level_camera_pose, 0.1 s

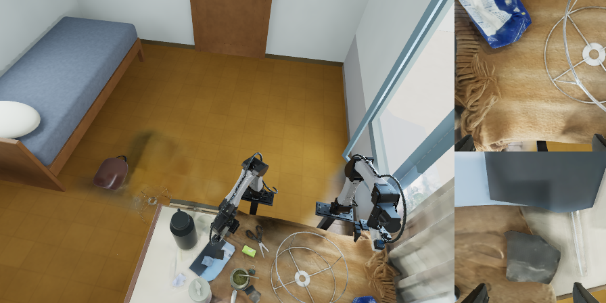R 6 1452 552, 3 100 2, -84 1 55, 69. L 605 1196 390, -10 88 -46, -97 1 23, 93. Camera 1500, 0 81 59, 100 0 0
R501863388503600502416501555069 L651799348490588454403501523093

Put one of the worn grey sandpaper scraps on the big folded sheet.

R501862389501600500417501556070
